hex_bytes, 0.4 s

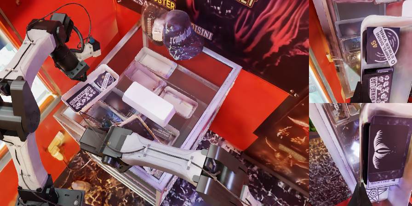R -64 846 207, 12 97 23, 77 -24 59, 2. L -243 828 463, 26 96 -6, 70 -23 -67, 1. Camera 938, 0 91 41, 100 0 0

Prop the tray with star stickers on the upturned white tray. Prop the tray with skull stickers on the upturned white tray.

80480A7D47F88037DBFFF80380980380C7F57F8FFF
